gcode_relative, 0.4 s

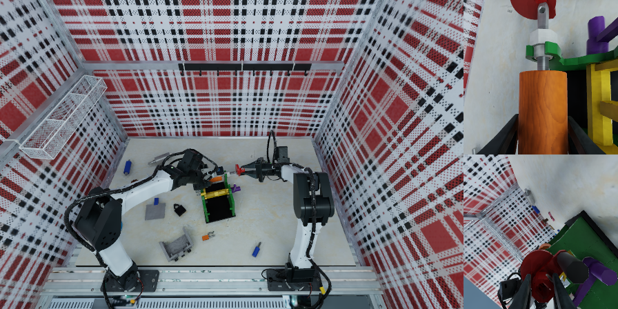R 421 -131 123, 18 94 -27, -61 -11 -79, 22. L 380 28 121, 47 -42 -77, -88 -22 -42, 48. Camera -124 -71 879, 65 0 -76, 0 -100 0

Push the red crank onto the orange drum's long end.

T1 G91 G1 X0.2 Y0.0 Z0.4 A0.2 B-0.1 C0.2 S0.0
T2 G91 G1 X0.0 Y0.0 Z0.0 A0.0 B0.0 C0.0 S2.6
